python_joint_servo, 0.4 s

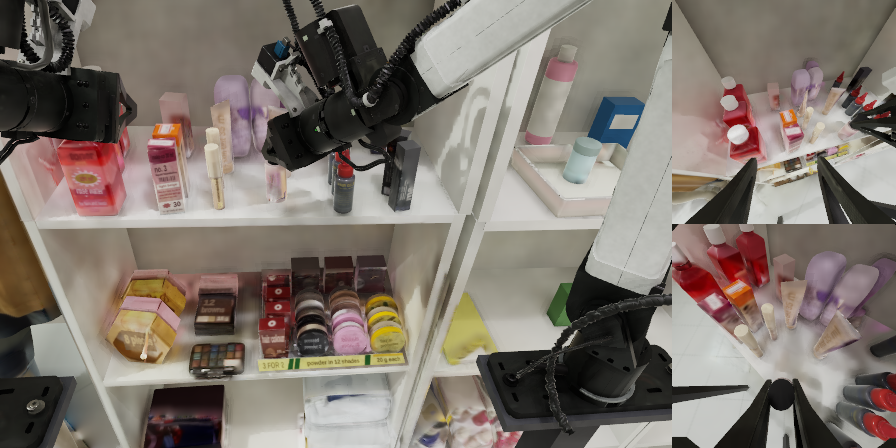R joints 46 95 49 10 3 2, 320 7 106, 59 54 -60, 68 -74 0, 22. L joints -33 41 28 -14 -16 -8, 262 197 191, 87 -23 -44, -26 -97 0, 61. Camera -257 2 420, 79 -12 -61, -10 -99 5
right.servo_j([0.800, 1.660, 0.852, 0.169, 0.044, 0.035])
right.gripper.move(0.022)
left.servo_j([-0.574, 0.712, 0.485, -0.252, -0.280, -0.142])
left.gripper.move(0.061)

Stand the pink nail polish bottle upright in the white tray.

right.servo_j([0.794, 1.448, 0.727, -0.017, 0.142, 0.116])
right.gripper.move(0.017)
